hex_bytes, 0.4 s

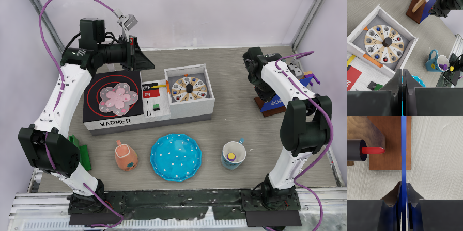R 344 805 551, 64 75 18, 29 -2 -96, 3. L -96 608 559, 85 36 38, 52 -48 -71, 0. Camera 938, -3 86 51, 100 3 0

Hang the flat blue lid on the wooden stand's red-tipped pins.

7F47F37FE800800800FFF800800800800800800FFF
